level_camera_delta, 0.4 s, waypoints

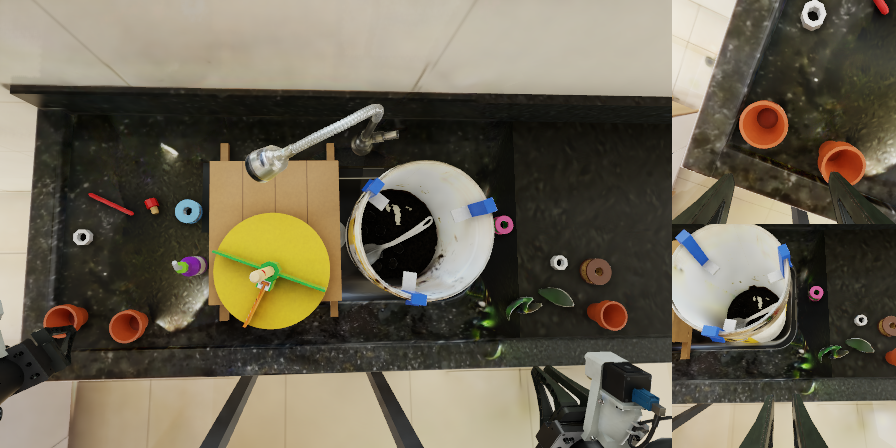R 314 431 -169, 1 82 57, 100 -1 0, 16. L -444 574 -150, -10 96 27, 91 -2 40, 76. Camera 692, 6 99 8, 100 -6 0

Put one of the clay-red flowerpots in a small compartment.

R499499501500500500501 L464509507498494502501
